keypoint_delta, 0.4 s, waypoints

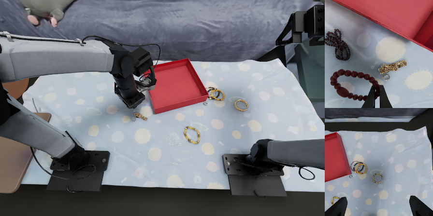R 364 237 343, 0 88 48, 100 1 0, 92. L -116 483 290, 0 100 0, 67 0 -74, 8. Camera 548, 0 87 50, 100 0 0

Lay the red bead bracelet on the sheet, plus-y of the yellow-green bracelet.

R500500500500500500500500500 L566511401483499500503499493
